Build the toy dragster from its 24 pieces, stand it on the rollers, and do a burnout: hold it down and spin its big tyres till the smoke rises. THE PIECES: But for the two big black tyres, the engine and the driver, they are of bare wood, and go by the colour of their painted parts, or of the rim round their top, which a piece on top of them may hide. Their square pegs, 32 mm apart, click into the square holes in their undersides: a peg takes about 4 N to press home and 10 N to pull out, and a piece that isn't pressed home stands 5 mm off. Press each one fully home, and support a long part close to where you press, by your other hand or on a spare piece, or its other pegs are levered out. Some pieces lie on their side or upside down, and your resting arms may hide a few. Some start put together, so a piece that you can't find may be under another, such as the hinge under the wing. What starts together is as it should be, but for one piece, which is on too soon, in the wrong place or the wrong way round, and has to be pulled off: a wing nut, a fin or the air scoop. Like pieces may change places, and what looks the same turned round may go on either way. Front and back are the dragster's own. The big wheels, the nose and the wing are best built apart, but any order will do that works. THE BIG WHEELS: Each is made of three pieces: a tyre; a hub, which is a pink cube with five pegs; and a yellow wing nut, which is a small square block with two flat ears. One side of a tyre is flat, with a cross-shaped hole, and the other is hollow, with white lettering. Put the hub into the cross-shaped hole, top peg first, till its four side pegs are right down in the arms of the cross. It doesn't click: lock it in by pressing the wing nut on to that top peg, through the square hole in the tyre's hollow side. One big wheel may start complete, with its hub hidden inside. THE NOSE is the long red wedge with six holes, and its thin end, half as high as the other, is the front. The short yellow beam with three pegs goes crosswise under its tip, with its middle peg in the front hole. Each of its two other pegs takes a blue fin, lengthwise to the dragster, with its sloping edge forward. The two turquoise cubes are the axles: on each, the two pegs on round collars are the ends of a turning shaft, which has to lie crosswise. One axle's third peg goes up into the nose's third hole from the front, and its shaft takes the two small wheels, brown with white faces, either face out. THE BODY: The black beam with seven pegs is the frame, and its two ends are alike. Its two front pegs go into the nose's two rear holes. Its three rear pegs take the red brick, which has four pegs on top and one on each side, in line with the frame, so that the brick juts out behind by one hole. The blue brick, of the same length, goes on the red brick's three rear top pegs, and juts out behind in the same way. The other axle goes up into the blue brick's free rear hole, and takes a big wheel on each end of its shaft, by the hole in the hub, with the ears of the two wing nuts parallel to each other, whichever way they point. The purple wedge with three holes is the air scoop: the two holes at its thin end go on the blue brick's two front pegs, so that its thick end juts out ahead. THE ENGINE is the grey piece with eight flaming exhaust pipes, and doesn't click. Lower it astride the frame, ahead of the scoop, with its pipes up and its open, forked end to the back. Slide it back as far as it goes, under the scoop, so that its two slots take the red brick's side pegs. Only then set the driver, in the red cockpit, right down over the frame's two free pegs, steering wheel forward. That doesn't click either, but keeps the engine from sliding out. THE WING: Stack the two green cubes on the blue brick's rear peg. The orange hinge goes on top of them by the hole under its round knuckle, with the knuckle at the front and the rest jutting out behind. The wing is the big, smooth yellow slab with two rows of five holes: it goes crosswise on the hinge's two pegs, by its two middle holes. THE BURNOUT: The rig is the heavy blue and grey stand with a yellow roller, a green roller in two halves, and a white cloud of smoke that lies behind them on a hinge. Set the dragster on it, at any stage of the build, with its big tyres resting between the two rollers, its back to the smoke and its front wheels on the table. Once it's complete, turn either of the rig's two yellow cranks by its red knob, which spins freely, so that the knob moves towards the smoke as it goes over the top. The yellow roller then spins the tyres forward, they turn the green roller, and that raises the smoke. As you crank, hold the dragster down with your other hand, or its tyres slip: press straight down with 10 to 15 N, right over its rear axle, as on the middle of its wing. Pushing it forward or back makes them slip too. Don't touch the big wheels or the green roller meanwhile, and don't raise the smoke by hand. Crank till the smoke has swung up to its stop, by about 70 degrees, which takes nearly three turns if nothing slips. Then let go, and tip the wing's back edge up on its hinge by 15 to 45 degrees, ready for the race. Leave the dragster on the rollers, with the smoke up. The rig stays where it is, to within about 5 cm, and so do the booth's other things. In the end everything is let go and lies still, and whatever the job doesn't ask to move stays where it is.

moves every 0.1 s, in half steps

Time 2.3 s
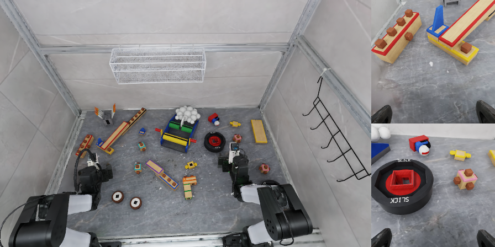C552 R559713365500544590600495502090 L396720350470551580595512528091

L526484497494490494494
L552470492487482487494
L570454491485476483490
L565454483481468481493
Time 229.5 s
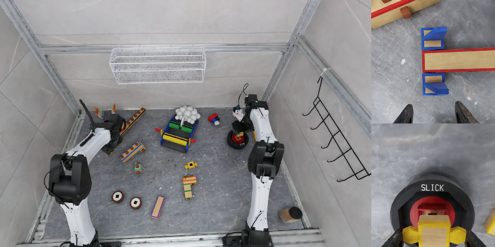C552 R577711396495599515596500529063 L407713372461589522550500586045

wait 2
R498504498
R498510494
R500512492
R500516492
R500518494
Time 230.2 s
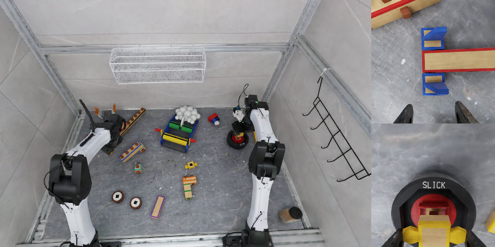C552 R576712395495599516596500529063 L407713372461589522550500586045

R500520494
R500520494
R502514496
R502512498
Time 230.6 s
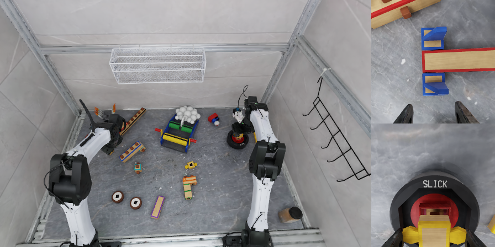C552 R576713395495599516596500529063 L407713372461589522550500586045

R502510498
R502510498
R502512496
R502512496
R500512496
R502510496
R502510496
R502512496
R502510496
R502510496
R502512496
R502512494
R502512494
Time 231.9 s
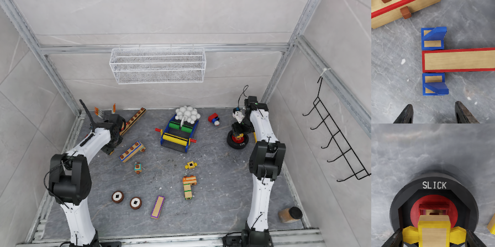C552 R576713395495599516596500529063 L407713372461589522550500586045

R502512494
R502512496
R502512496
R502512496
R502512496
R502512496
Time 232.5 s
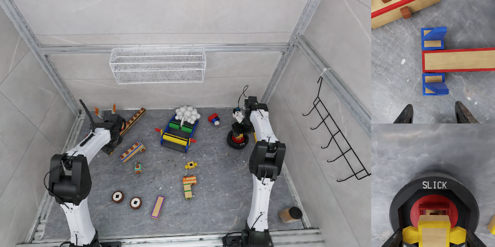C552 R576713395495599516596500529063 L407713372461589522550500586045

R502510496
R500506498
hold
hold
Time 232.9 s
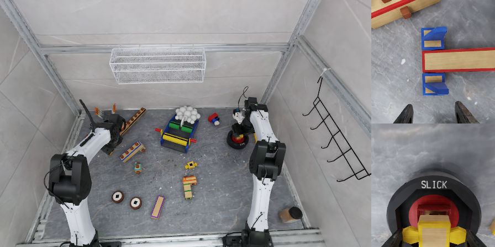C552 R577714394495599516596501528063 L407713372461589522550500586045

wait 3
R496500500
R494502500
R494504500
R494506500
R496508500
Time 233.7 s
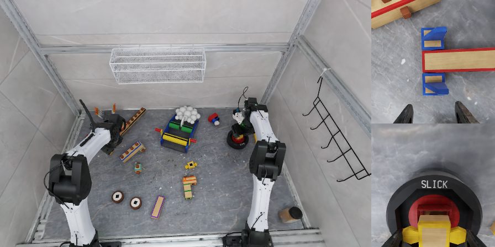C552 R577715394495599515596501528063 L407713372461589522550500586045

R496508500
R496510500
R496516498498500500490
R496524494494500500490
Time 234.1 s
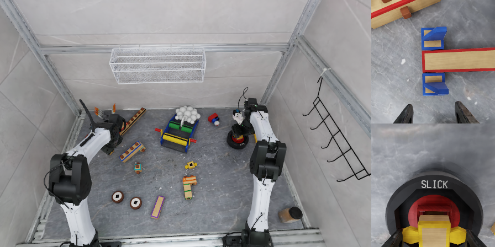C552 R577715394495599516596500528063 L407713372461589522550500586045

R494534490490500500490
R495544484486500499490
R497554476482500499490
R498572464474500501490
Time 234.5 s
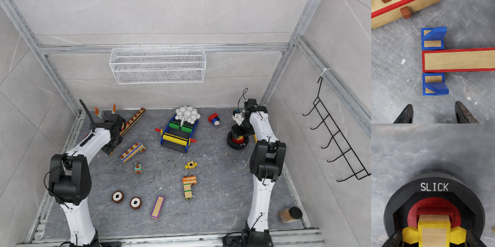C552 R576716394495599516596501528063 L407713372461589522550500586045

R498586454468500501490
R496586456468500501490
R496588456470500501490
R497558478482500499490
